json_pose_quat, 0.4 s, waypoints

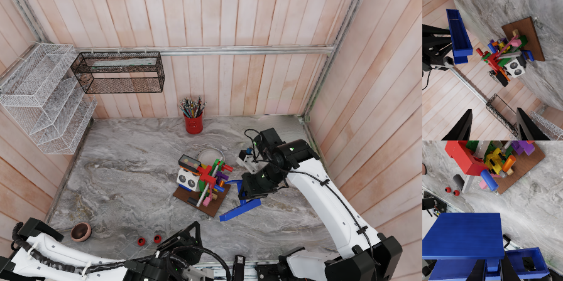R 187 -159 218, -1 49 -87, 29 -83 -47, 13. L 72 0 267, 83 -29 -47, -14 72 -68, 50. Camera -115 -55 858, 63 -1 -77, -3 -100 -1
{"right": {"position": [0.187, -0.159, 0.218], "rotation": [0.250, -0.957, -0.144, -0.031], "gripper": 0.013}, "left": {"position": [0.072, 0.000, 0.267], "rotation": [0.421, -0.234, 0.826, -0.293], "gripper": 0.050}}

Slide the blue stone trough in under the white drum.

{"right": {"position": [0.171, -0.053, 0.264], "rotation": [0.399, -0.900, 0.098, 0.143], "gripper": 0.000}, "left": {"position": [0.072, 0.001, 0.267], "rotation": [0.423, -0.232, 0.826, -0.292], "gripper": 0.049}}
